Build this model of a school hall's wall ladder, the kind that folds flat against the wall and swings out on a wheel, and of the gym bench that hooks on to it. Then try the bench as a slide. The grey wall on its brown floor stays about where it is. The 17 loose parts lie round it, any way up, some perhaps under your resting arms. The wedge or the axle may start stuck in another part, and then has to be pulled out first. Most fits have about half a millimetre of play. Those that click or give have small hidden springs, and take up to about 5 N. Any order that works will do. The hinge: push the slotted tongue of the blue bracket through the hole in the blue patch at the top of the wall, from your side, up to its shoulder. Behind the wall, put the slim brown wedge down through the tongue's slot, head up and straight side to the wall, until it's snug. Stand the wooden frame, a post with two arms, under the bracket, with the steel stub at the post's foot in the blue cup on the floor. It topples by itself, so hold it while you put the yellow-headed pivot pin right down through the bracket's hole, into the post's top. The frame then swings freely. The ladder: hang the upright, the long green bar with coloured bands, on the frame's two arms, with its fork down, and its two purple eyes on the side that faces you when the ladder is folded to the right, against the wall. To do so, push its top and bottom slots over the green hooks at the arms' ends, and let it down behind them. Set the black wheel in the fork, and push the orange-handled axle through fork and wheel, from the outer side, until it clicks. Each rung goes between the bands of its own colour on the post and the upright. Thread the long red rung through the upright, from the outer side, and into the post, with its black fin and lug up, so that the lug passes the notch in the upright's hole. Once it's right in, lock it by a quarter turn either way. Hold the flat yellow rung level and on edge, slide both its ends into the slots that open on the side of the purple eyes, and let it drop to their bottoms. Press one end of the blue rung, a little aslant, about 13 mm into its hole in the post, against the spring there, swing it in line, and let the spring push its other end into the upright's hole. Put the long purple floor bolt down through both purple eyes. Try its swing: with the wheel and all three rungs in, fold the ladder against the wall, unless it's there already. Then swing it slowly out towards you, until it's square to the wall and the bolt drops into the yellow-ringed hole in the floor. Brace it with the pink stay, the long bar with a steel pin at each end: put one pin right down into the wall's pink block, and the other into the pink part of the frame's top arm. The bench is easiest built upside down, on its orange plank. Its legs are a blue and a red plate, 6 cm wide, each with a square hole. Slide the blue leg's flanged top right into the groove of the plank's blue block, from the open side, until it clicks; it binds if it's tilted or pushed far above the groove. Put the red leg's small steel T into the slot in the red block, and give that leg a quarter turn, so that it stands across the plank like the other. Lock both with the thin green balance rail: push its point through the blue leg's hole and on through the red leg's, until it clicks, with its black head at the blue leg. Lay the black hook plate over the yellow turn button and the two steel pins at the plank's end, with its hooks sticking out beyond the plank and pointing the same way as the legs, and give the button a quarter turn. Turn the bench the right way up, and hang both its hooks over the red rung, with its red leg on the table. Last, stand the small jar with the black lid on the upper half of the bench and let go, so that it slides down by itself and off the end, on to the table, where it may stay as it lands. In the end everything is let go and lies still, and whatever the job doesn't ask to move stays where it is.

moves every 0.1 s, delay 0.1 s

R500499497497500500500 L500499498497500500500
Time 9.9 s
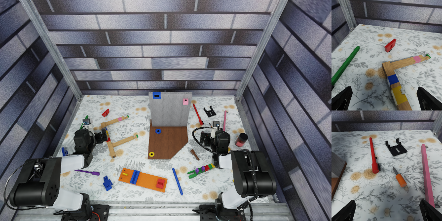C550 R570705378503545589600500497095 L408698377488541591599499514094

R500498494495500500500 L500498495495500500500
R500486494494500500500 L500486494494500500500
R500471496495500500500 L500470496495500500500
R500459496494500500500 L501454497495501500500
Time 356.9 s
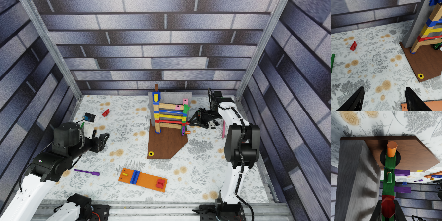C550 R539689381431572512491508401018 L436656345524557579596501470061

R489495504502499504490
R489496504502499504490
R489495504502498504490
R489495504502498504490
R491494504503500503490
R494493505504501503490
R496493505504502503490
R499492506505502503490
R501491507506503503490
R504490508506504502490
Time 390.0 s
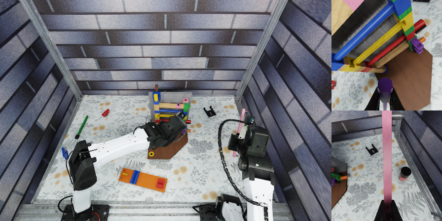C550 R585657342521558579597500474010 L512672367509562578579543456016

R499491501507499498491 L546455525523478462490
R499492502506499498491 L540457523522479463490
R499492502506499498491 L531463520520481466490
R499491502506499498491 L526467517518482468490
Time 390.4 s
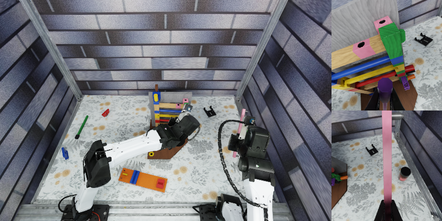C550 R585657342521558579597500474010 L524665374509544589594524478016

R499491502506499498491 L519474514515485472490
R499491502506499498491 L516479512514487475490
R499491502506499498491 L511485507510491481490
R499491502506499498491 L509488504508494486490
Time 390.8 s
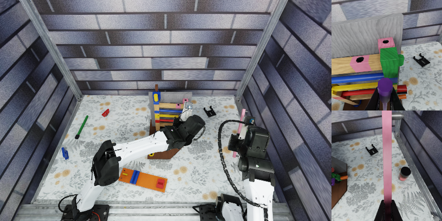C550 R585657342521558579597500474010 L528664378505534594599509491016

R499491502506499498491 L508488501506496489490
R499492503506499498491 L507488500505497491490
R500493504504499498491 L507491499504498493490
R501494504503499499491 L507492499504498494490
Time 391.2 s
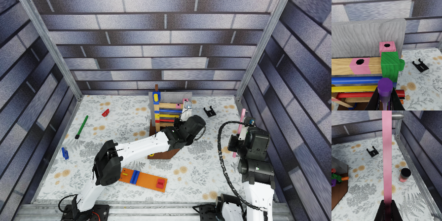C550 R584656342521555581597500475010 L528664379505532595600506493016

R501495503503500499491 L507492499504498494490
R501494503503499499491 L506492499504498494490
R500494503503499499491 L506492498504498494490
R501495503503500499491 L506491498504499494490
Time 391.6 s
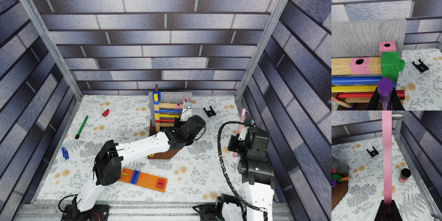C550 R584656342521555581597500475010 L528664379504531595600506493016

R500494503503499499491 L506492498503499494490
R500494503503500499491 L506493498503499495490
R501495503503500499491 L506493498503499495490
R501494503503500499491 L506493497503499495490
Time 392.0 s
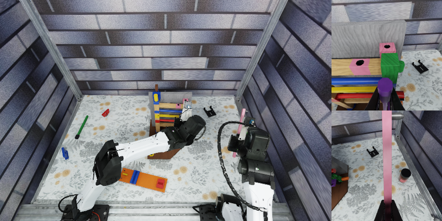C550 R584656342521555581597499475010 L529663379505531595600505494016

R501494503503500499491 L506493497503499495490
R501495503503500499491 L506493498503499495490
R501494503503500499491 L506493498503499495490
R501495503503500499491 L506493498503499495490
R501495503 L506493497503499495490
R501495503503500499491 L506493498503499495490
R501495503 L505494498503499495490
R501495503 L505495498502499496490
R501495503 L504495498502499496490
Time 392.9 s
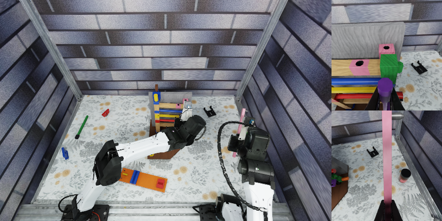C550 R584656342521555581597499475010 L529663379505530595600504494016

R501495503 L504496498502499496490
R501495503 L504496498502499497490
R501496502 L504496498502499497490
R501497501 L504496498502499497490
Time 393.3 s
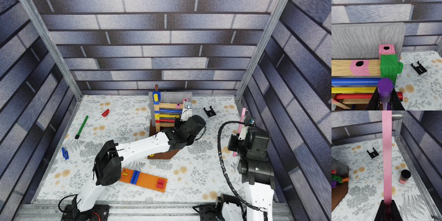C550 R584655342521554582597500475010 L529663379505530595600503494016

R500499501 L504496498502499497490
L504496498502499497490
L504496498502499497490
L503496499501499497490
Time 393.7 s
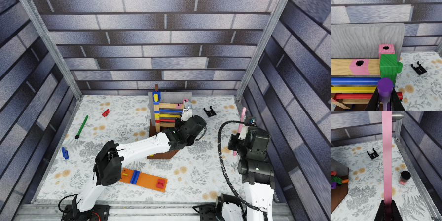C550 R584655343522553582597499475010 L530663378505529596600503494016

L502496500
L501495501
L500495501
L500496501
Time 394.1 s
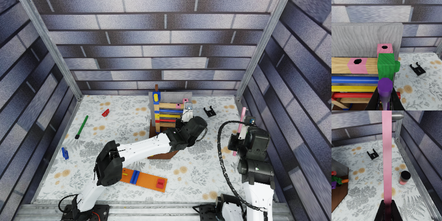C550 R584655343522553582597499475010 L530663378504528596600501495016

L500496500
L500496501
L501499500
L502502499501501499490
L503502499
L503504498
L502505497
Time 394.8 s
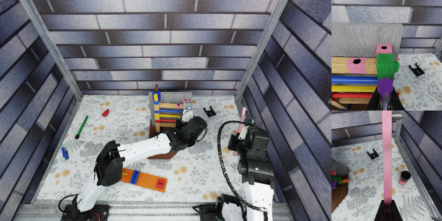C550 R584655343522553582597499475010 L531663378505527596600499495016

L501506498
L501507498
L500505499
L500505499
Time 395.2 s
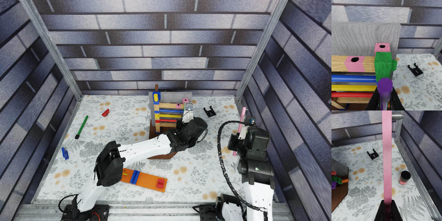C550 R584655343522553582597499475010 L531663378506527596600499495016

L500505499
L500506499
L499506499
L499506499
L499505499
L499505500
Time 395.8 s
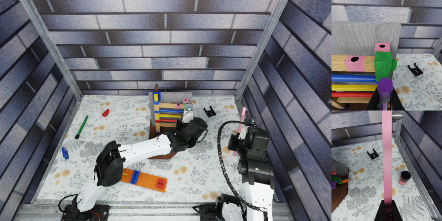C550 R584655343522553582597499475010 L531663378506527596600499495016

L499504500
L500504499
L499504500
L499504500
L500504499
L500504499
L499504500
L499504500
L499504500
L499504500
L500504500
L500504500
L500503500
L500503500
L500503500
L500503500
L499503500
L499502500
L500501500
hold
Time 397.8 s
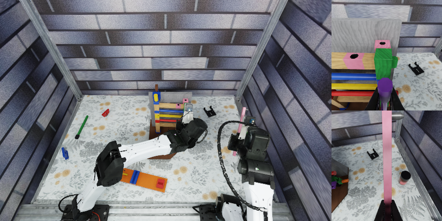C550 R584655343522553582597499475010 L531664378505528596600500495016

hold
L499499500
L499500500501500501490
L498500500
L498499500
L498497500
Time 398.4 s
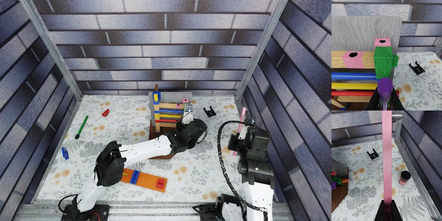C550 R584655343522553582597499475010 L531666378505527596600501494016

L499495500
L499494500
L499494500
L499494500
L499494500
L499494500
L499495500
L499495500
L499495500
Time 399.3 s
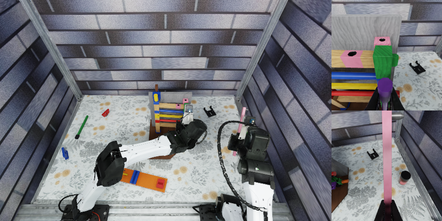C550 R584655343522553582597499475010 L531666378505527596600502494016

L499495500
L499495500
L499495499
L499495500
L499495500
L498495500
L499495500
L499495500
L499495500
L499495499
L499495500
L499495500
L499495500
L499495499
L499495500
L499498499
L500501499500501500490
L500503499
L500505499
L500505499
L500506499
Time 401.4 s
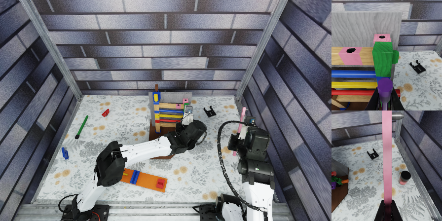C550 R584655343522553582597499475010 L531668377505527596600502494016

L500504499
L500505499
L500506499
L500505499
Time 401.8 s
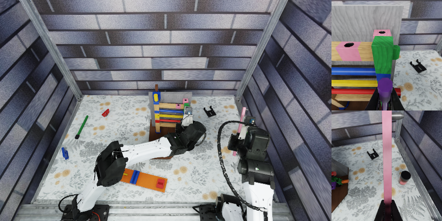C550 R584655343522553582597499475010 L531670377505527596600502494016

L500505500
L500506500
L500507500
L501508500
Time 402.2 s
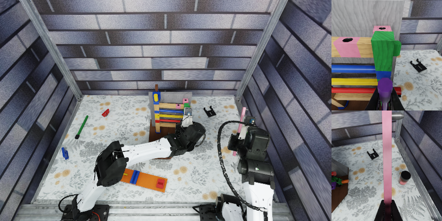C550 R584655343522553582597499475010 L531671377505527596600501494016

L501508500
L501508500
L501509500
L501509500
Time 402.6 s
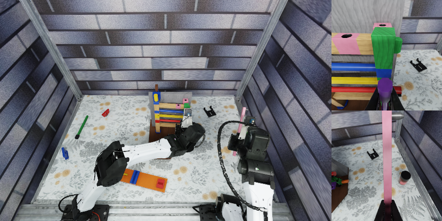C550 R584655343522553582597499475010 L531672377506527596600501494016

L501510500
L501510500
L501512500
L501514500
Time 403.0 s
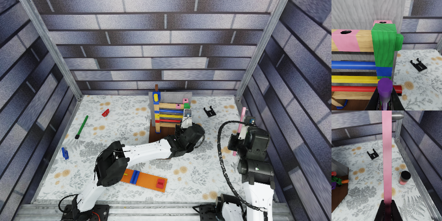C550 R584655343522553582597499475010 L530673377506526596600501494016

L501513500
L502514500
L502516500
L502518500
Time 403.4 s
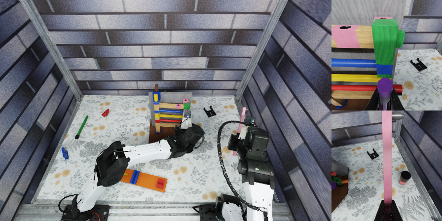C550 R584655343522553582597499475010 L530674377506526596600500494016

L501520501
L502520501
L502519500
L502516501
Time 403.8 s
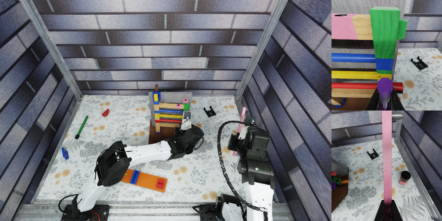C550 R584655343522553582597499475010 L530677377506526596600500494016

L501517501
L501517500
L501519500
L501517501
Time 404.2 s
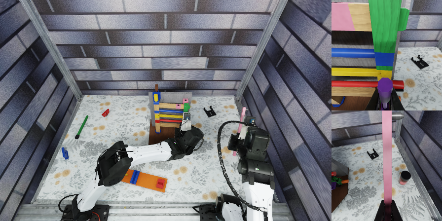C550 R584655343522553582597499475010 L530679377506526596600500494016

L502517501
L501517501
L501517501
L501519500
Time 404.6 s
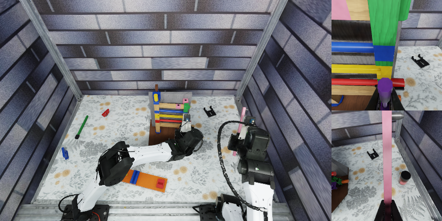C550 R584655343522553582597499475010 L530681377506526596600500494016

L501519501
L501517501
L501516501
L501515500
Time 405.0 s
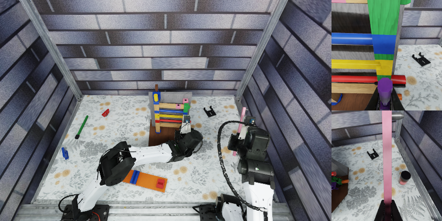C550 R584655343522553582597499475010 L531684377506526596600501494016

L501515501
L501515501
L501515501
L500514500
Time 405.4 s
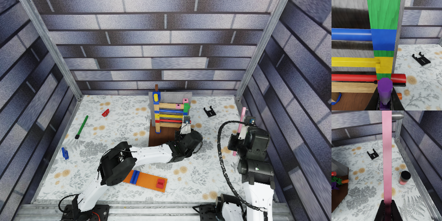C550 R584655343522553582597499475010 L531685377506526596600500494016

L500512500
L500511500
L501510501
L501511501
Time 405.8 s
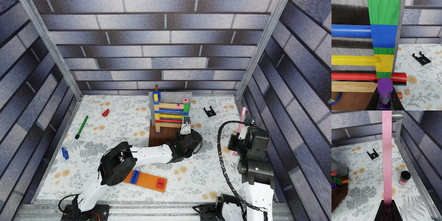C550 R584655343522553582597499475010 L531686377506526596600500494016

L501510500
L501510500
L501510500
L501510501
L501510500
L500509500
L500507500
L500506500
L501506501
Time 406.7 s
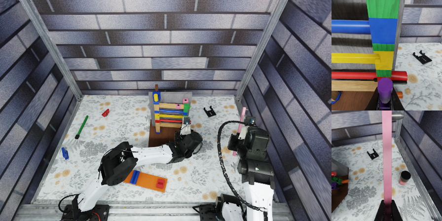C550 R584655343522553582597499475010 L531687377506526596600501494016

L501506501
L501506500
L501505500
L500504501
L500505500
L501504500
L501504500
L501504501
L501504501
L500504501
L500504501
L501504500
L501504500499500500526
L500504501499500500526
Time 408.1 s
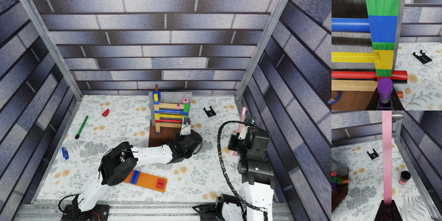C550 R584655343522553582597499475010 L531687377506527596600501494019

L501504501499500500521
L501504500
L501504501
L501504501
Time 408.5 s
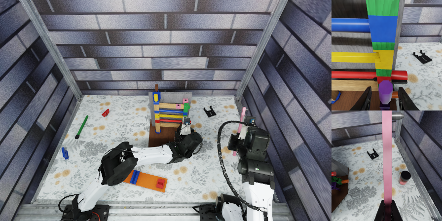C550 R584655343522553582597499475010 L531688377506527596600501494040

L500504501
L501504501
L501504501
L501504501
L500504501
L501504500
L499502493
L497500485499499500500
L499490476502500501500
L501475468505501501500
L503454471512502499500
L504434478517502495500
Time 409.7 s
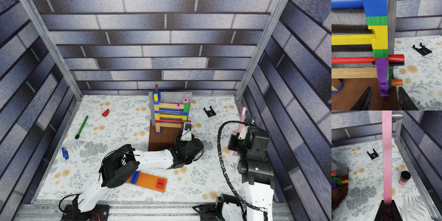C550 R584655343522553582597499475010 L532691368507526596599508491040

L499433492519500493500
L494440502519499492500
L490456509516498493500
L490466512513499494500
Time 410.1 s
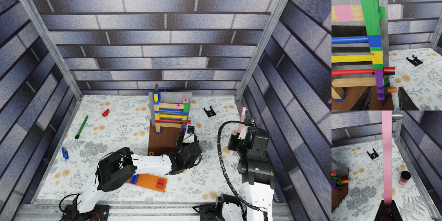C550 R584655343522553582597499475010 L533679366509510599599506490040

L492476517510500495500
L492487523508499497500
L494495522505500498500
L498501517
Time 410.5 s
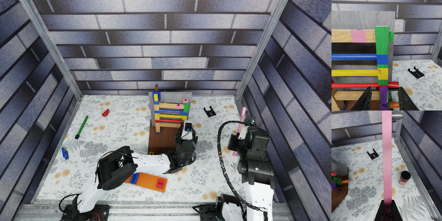C550 R584655343522553582597499475010 L530674371506501600600502494040

L503500510
L505496506
L505495506
L504495506
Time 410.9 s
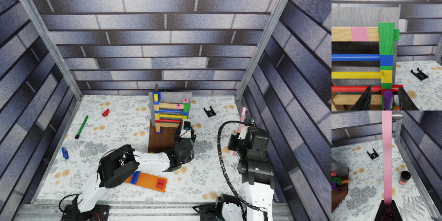C550 R584655343522553582597499475010 L529675373507501600600503493040

L504496506
L503495506
L503495506
L503495506
L503495505
L504495505
L503495504
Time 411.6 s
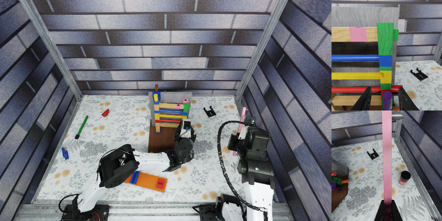C550 R584655343522553582597499475010 L530675373507501600600503493040

L503496503
L503497503
L503497503
L503497503
L502496503
L502496503
L502496503
L502497502
